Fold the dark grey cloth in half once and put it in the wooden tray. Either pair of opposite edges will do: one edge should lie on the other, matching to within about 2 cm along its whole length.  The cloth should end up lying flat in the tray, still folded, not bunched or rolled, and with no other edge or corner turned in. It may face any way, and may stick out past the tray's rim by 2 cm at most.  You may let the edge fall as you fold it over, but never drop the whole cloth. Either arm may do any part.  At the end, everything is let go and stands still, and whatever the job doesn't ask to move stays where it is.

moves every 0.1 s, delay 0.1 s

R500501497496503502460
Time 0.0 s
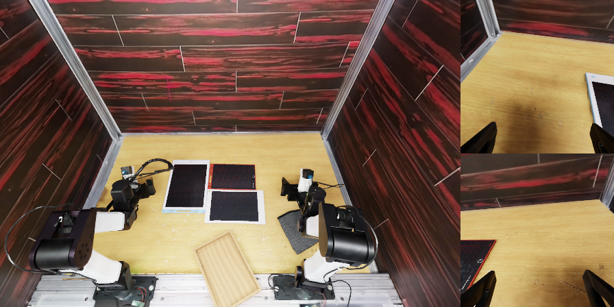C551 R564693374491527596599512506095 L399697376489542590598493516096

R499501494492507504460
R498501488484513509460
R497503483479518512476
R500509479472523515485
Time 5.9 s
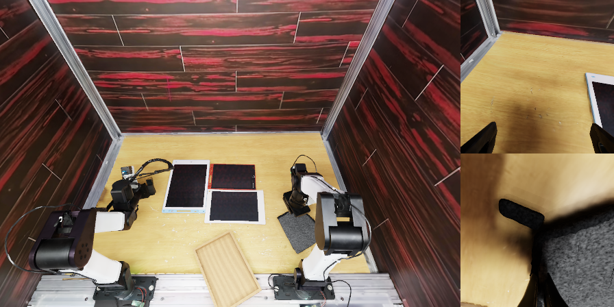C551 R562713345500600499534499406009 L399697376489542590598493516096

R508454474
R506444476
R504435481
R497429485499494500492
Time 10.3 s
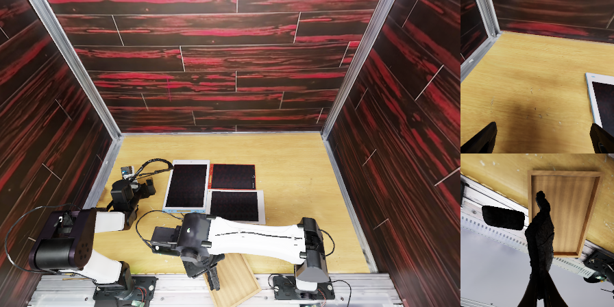C551 R480672286503600500588498548009 L399697376489542590598493516096

R523510513
R526506516
R528508518
R527510518
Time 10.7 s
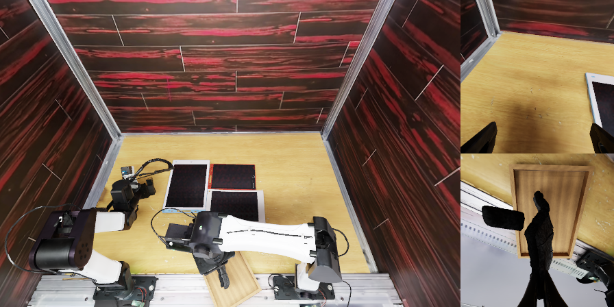C551 R489675290503600500588497548009 L399697376489542590598493516096

R526514518
R525516518
R524519517
R523521516
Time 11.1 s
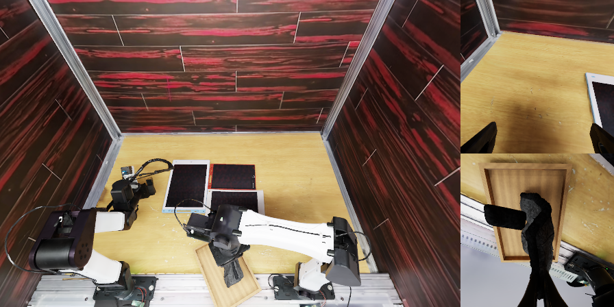C551 R500680295504600499588497547009 L399697376489542590598493516096

R517522513
R513522511
R502519506
R494518502
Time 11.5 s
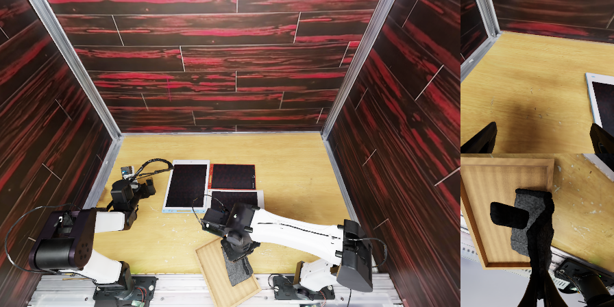C551 R506686299504600499588497548009 L399697376489542590598493516096

R483516496
R477517492
R471519487
R468519486
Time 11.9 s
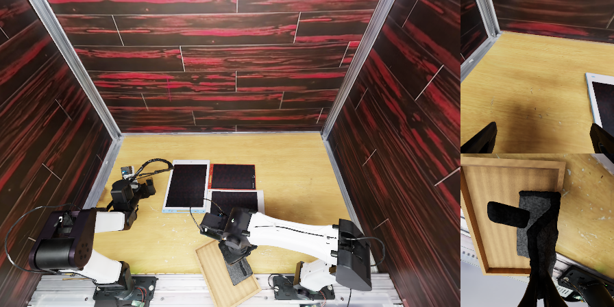C551 R501690296502600500586498551009 L399697376489542590598493516096

R467519486500504501492
R464518487500504502492
R466520488500504503492
R467522489500504503492
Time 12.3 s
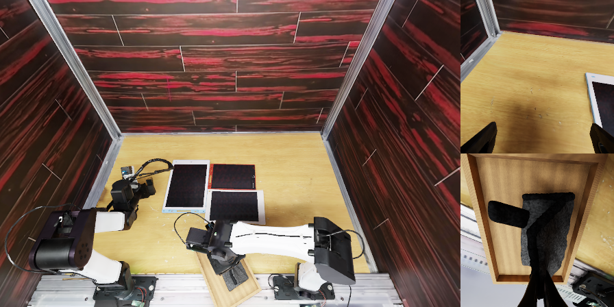C551 R492696291504600500586496551009 L399697376489542590598493516096

R472523491500504503492
R473523492500504503492
R478519494500504503492
R481515495500503503492
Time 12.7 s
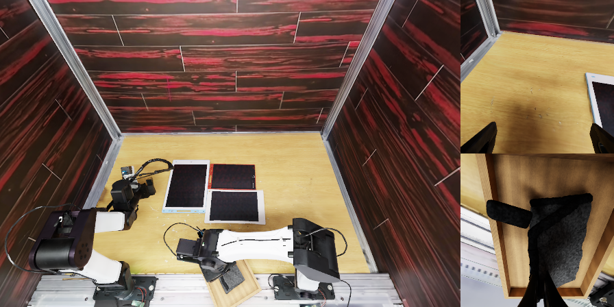C551 R487703288504600500586496550009 L399697376489542590598493516096

R486509497500503502492
R490506498500503502492
R492504499
R494504499
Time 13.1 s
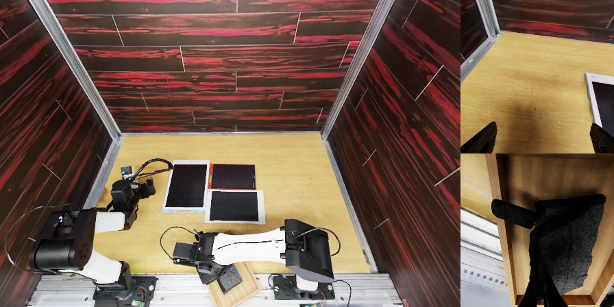C551 R484705288502600501587498549009 L399697376489542590598493516096

R495504499
R495504499
R496503500
R497502500
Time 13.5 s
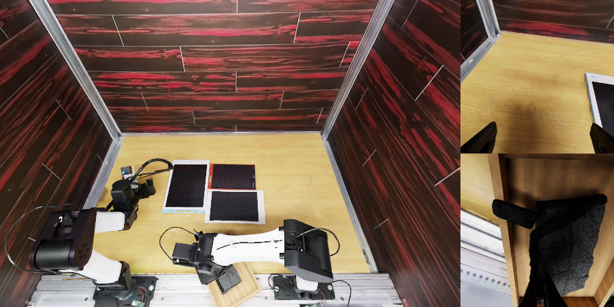C551 R484705288502600501588498548009 L399697376489542590598493516096

hold
hold
hold
hold
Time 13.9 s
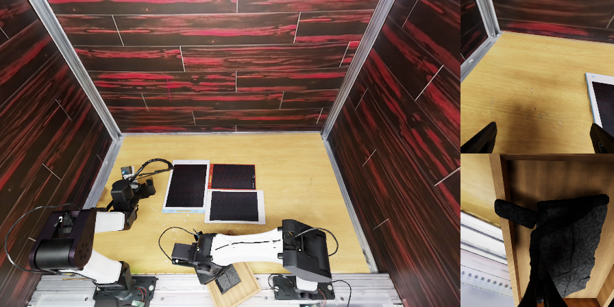C551 R483705288502600501588498547009 L399697376489542590598493516096

hold
R500500500500500500514
R500500499500500500512
R499495499500500500510
R498490498
R498476498
